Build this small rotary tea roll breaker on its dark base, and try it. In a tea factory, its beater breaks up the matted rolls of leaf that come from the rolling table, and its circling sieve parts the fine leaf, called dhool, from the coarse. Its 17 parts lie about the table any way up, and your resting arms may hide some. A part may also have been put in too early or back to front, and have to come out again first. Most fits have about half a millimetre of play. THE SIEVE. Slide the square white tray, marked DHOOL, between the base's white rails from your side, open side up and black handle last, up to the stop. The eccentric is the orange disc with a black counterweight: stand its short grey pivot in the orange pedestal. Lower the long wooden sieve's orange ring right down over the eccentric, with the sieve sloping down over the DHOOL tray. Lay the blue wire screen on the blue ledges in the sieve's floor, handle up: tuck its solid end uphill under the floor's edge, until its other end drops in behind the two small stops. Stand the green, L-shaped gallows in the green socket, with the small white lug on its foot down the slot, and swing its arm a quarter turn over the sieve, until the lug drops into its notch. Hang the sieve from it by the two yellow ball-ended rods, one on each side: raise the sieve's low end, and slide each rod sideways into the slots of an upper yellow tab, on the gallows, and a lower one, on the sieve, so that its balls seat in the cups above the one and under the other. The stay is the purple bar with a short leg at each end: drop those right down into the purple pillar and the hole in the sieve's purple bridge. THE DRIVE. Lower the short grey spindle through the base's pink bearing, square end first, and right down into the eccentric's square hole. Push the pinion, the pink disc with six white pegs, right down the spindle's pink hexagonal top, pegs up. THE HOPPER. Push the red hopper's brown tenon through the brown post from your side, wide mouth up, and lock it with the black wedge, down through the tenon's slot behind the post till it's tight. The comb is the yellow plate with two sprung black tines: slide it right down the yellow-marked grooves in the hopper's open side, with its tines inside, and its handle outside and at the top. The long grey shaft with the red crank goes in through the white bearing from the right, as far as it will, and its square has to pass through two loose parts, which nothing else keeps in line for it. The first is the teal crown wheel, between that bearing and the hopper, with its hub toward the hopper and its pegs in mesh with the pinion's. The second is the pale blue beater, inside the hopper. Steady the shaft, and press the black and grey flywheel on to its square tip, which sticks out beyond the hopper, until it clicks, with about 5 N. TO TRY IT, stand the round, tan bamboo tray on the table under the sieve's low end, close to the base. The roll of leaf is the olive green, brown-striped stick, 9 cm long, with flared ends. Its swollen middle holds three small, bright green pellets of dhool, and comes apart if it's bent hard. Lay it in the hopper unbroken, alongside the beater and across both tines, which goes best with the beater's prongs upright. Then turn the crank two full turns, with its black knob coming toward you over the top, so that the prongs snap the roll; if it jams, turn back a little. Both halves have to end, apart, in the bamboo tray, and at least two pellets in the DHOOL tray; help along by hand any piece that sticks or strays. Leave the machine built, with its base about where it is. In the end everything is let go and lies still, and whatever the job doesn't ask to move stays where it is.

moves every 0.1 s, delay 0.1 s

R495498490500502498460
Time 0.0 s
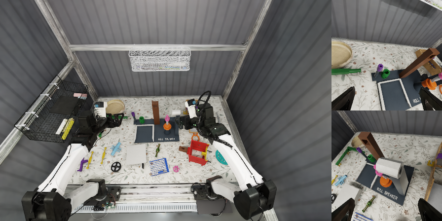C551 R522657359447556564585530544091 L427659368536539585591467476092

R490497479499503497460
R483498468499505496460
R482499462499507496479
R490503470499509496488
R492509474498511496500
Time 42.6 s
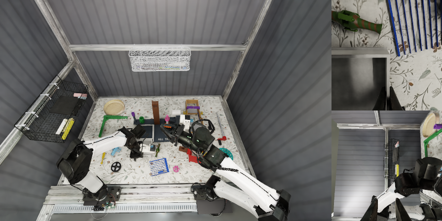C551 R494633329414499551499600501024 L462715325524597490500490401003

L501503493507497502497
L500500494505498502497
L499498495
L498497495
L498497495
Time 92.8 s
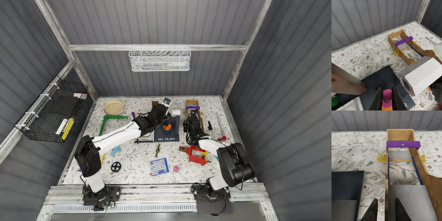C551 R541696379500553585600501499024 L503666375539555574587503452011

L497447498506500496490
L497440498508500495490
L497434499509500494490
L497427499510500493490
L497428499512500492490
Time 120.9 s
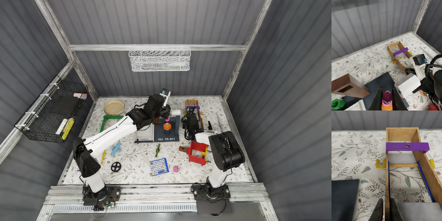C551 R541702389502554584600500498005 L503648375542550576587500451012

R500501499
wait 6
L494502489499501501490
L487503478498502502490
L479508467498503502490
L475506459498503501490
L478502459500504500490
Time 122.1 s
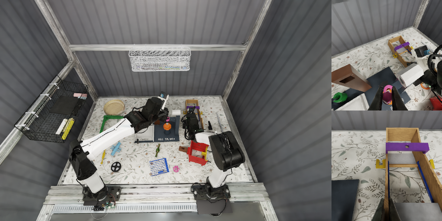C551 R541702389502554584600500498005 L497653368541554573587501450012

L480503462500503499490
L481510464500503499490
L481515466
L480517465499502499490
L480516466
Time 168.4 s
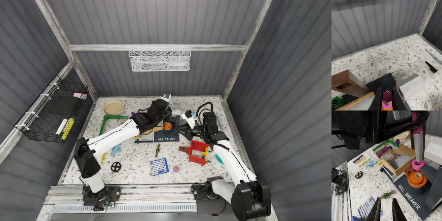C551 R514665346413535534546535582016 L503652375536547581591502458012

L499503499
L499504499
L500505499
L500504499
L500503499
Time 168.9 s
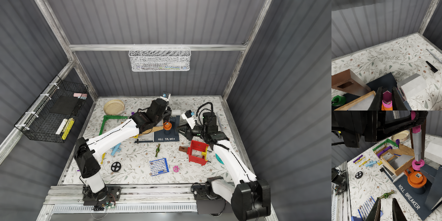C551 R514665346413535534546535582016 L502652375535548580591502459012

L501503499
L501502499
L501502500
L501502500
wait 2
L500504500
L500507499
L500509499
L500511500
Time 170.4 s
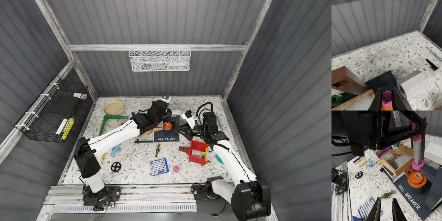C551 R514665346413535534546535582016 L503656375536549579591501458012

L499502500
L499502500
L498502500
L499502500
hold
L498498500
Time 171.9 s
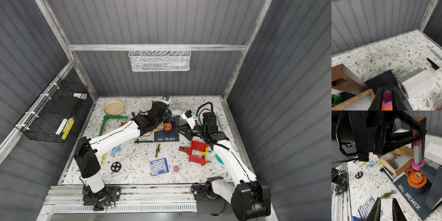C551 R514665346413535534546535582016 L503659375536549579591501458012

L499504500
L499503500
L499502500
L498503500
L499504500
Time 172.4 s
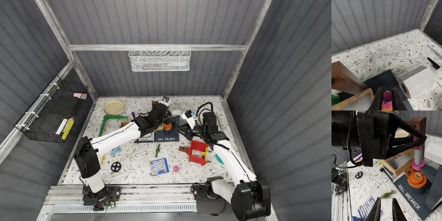C551 R514665346413535534546535582016 L503661375536548580591501458012

L499504500
L499502501
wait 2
L499503500
L499505500
L499507500
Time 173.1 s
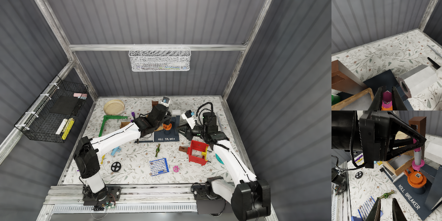C551 R514665346413535534546535582016 L503662375537548580591501458012

L499507501
L499507501
L499507501
L499508501
L499508501
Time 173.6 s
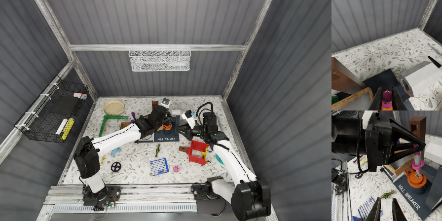C551 R514665346413535534546535582016 L503665374537548580590501457012

L499509501
L499509501
L499507501
L499505501
L499504501
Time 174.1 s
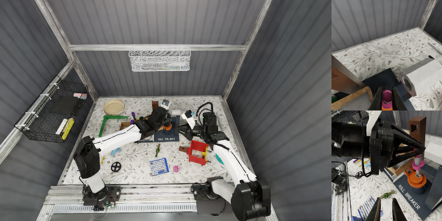C551 R514665346413535534546535582016 L503666374537548580590501457012

L499504501
L499504501
L499504501
L499504501
L499504500
L499504500
L499503500
L499503500
L499502500
L499503500
L499502500
L499502500
L499502500
L499502500
L499502500
L499502500
L499502500
L499504500
L499505500
L499507500
L500508500
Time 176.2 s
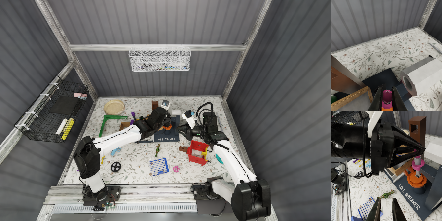C551 R514665346413535534546535582016 L503667374537548579590501457012

L499509500
L499509500
L499510500
L499510500
L499509500
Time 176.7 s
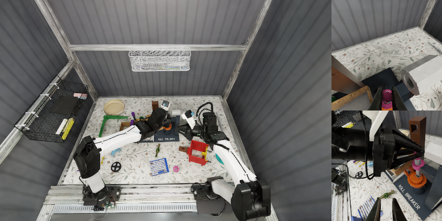C551 R514665346413535534546535582016 L503668374538547580590501457012

L499508500
L499507500
L499507500
L499506500
L499506500
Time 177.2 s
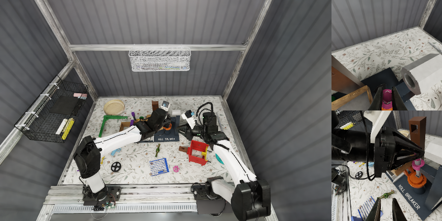C551 R514665346413535534546535582016 L503669374538547580590501457012

L499505500
L499504500
L499503500
L499503500
L499503500
L499502500
L499502500
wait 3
L499498500
L498495501501498502490
L499496501501501502490
L499495501501504502490
L500496501501507502490
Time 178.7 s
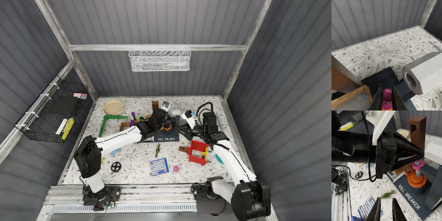C551 R514665346413535534546535582016 L503670375537548580590501457012

L500497501501509502490
L499497501501511502490
L499497500501512502490
L499497500501510501490
L499497500501507501490
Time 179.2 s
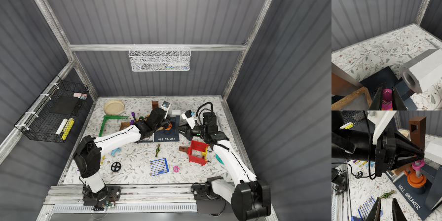C551 R514665346413535534546535582016 L503670375543549576587502450012

L498497500501502501490
L498498500501499501490
L497498500501496501490
L497498500501494501490
L497498501501492501490
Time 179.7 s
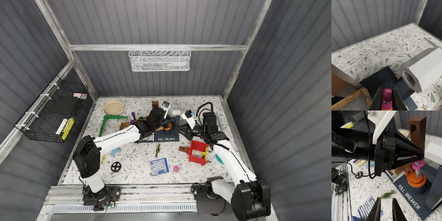C551 R514665346413535534546535582016 L503670374542549576587502450012

L497498501501491501490
L497497501501490501490
L497497501500490501490
L497496501500490501490
L497496501500490501490
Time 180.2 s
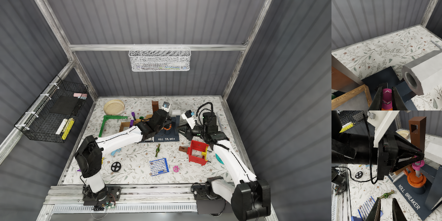C551 R514665346413535534546535582016 L503671375534548581592502460011

L497496501500489501490
L496496501500489501490
L497497500500495501490
L498497500501501501490
L499497500501505501490
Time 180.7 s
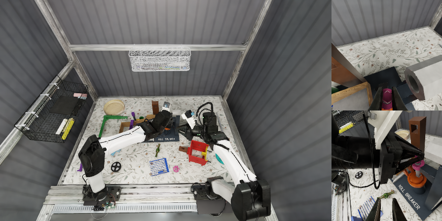C551 R514665346413535534546535582016 L503671375527549583595502468011

L499498500501508501490
L499498499500511501490
L500497499500512501490
L500492499501510501490
L499493498501508501490
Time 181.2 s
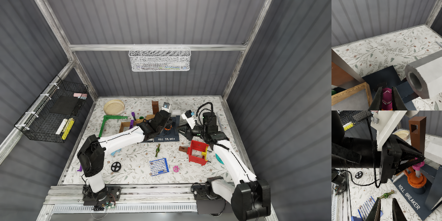C551 R514665346413535534546535582016 L503673375532549581592502462011

L499493498502506501490
L499493498502505501490
L499493499501505501490
L499493499501504501490
L499493499501503501490
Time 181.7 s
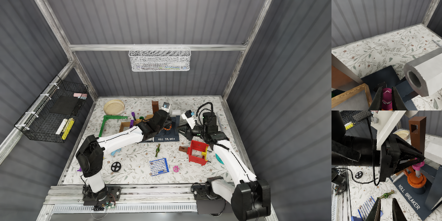C551 R514665346413535534546535582016 L503673375535549580591502459011

L499493499
L499494499
L499494499
L499493499
L499494499
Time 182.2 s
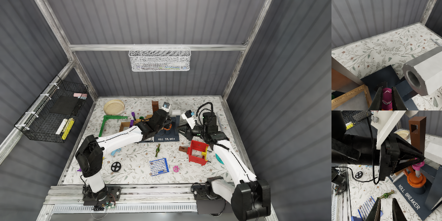C551 R514665346413535534546535582016 L503672375537550579590502456011

L499494499
L499496500
L499499500502499499490
L499499500502499499514
L499499500502499499512
L500499501501499499510
L505496502500499495500
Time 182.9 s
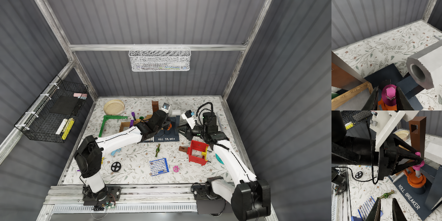C551 R514665346413535534546535582016 L501673374535550579589508456023

L506497502500498494500
L506497502500498493500
L505496502500498493500
L505497502500498494500
L505497502500499494500
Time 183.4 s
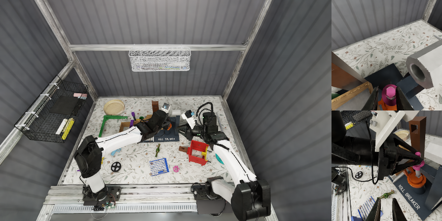C551 R514665346413535534546535582016 L501673374535550579590506456023

L505497502501499495500
L505497501501500496500
L505497501
L505497501
L505499500
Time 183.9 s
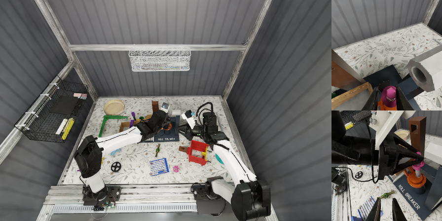C551 R514665346413535534546535582016 L501672375535548580591503458023

L504501499
L503503498
L503504498
L502504498
L502504499
L502504499
L501504499
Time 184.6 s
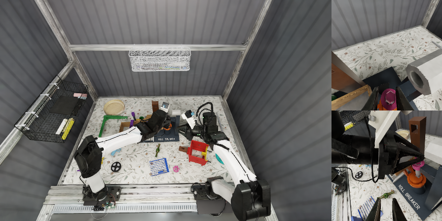C551 R514665346413535534546535582016 L502672375536547581591502458023

L501503499
L500503500
L500503500
L500503500
hold
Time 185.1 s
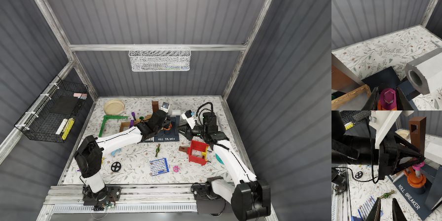C551 R514665346413535534546535582016 L502672375537548580590502457023

hold
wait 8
L496493491
L493489482
L489484473500499500528
L485478464500499500528
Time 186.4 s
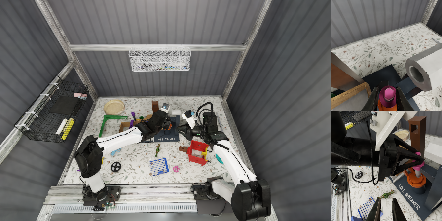C551 R514665346413535534546535582016 L501673372536550579590504457035

L486481464499496499516
L487489466497493499500
L488502469494491500500
L488511469493490501500
L487511469493489500500
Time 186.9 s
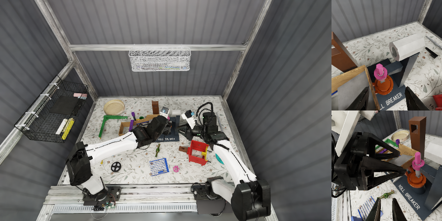C551 R514665346413535534546535582016 L501669361535551579591502459050

L486509469494489500500
L485507468494489499500
L484507469495489499500
L483508468495489499500
L483509468495489500500
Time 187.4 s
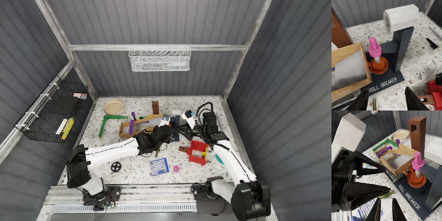C551 R514665346413535534546535582016 L501673348527558576594500466050

L483511464495488500500
L483512462494487500500
L482514459494487500500
L481515459494486500500
L481514463495486500500
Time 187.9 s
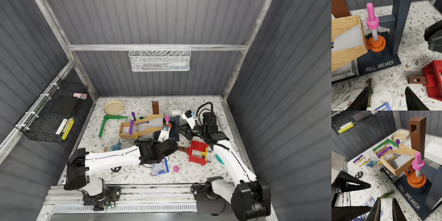C551 R514665346413535534546535582016 L500679333521565573597498475050

L481516463495486501500
L482519463495486502500
L484519465495486502500
L484520464494486503500
L483520465494485503500
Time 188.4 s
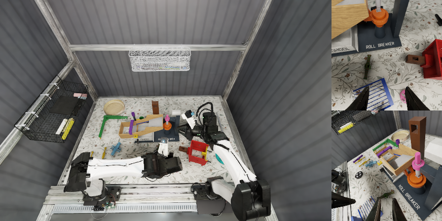C551 R514665346413535534546535582016 L499685318514571569599495484050

L483519466494486503500
L482521466493486503500
L482521468493486503500
L483518473493487503500
L483516477493487503500
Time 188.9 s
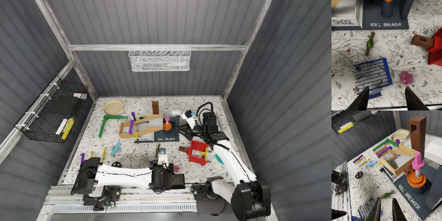C551 R514665346413535534546535582016 L498692305506576564600494497050

L483514481494488504500
L484512484494489504500
L484511486495491505500
L484508489496493505500
L484508492496493506500
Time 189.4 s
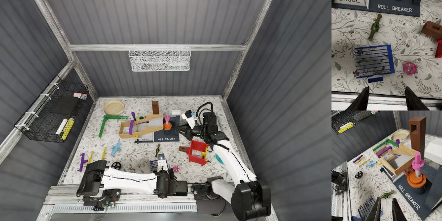C551 R514665346413535534546535582016 L497697298500582558599493510050

L485508493495492506500
L485509493494491506500
L484510494494491506500
L483508494495492506500
L484505496497494507500
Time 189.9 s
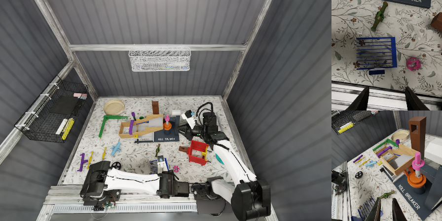C551 R514665346413535534546535582016 L497700295496586551598494517050

L484503499498495507500
L484502500499497506500
L484501501500497506500
L484501502501497507500
L485501502501498506500
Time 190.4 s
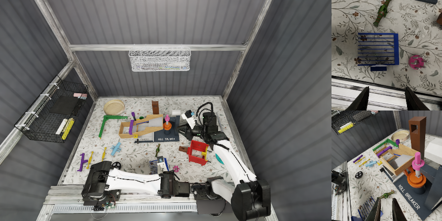C551 R514665346413535534546535582016 L496701294493587549598496520050

L488501502501499505500
L492501502501499503500
L495501501
L497501501
hold
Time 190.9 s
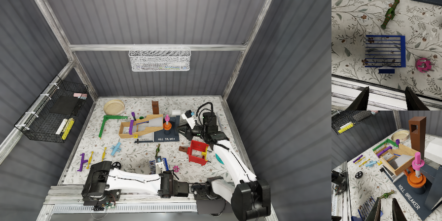C551 R514665346413535534546535582016 L493701294489586549598500522050

hold
hold
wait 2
L500508505
L500515508500501500500
L501517510
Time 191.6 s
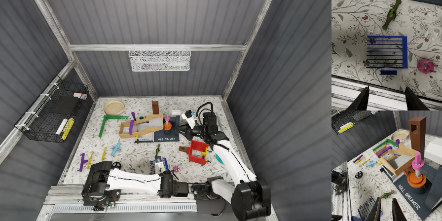C551 R514665346413535534546535582016 L491702295487586550597501522050

L505515509499501497500
L508513507499502497500
L508512505499503497500
L508511505499503497500
L507511504499503498500
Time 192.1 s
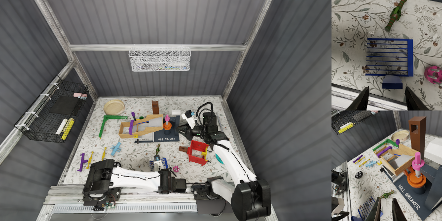C551 R514665346413535534546535582016 L490707298487586549597501524050

L507510504499502498500
L508510504499502498500
L507509503499502498500
L506506502
L506504500499502498500
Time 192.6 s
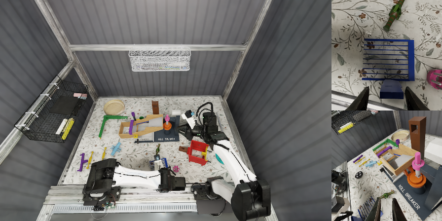C551 R514665346413535534546535582016 L490710300487586549597501524050

L506502500
L506502500
L506502500
L505501499
L503501499
